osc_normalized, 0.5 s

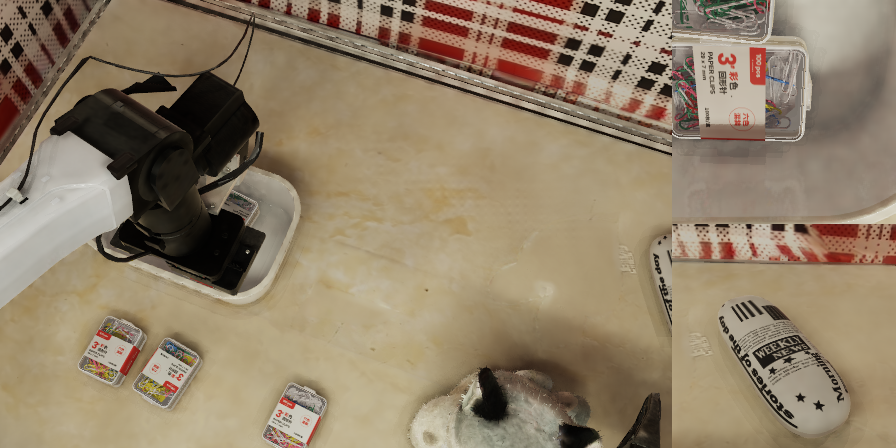R 378 -303 110, 98 -4 -22, -3 -100 5, 90. L 360 220 120, 3 0 -100, -3 -100 0, 85. Camera 169 -13 787, 38 16 -91, 36 -93 -1

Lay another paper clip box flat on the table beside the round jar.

[0.000, 0.000, 0.000, 0.000, 0.000, 0.000, -1.00, 0.106, 0.042, -0.002, -0.004, 0.002, 0.005, -0.88]
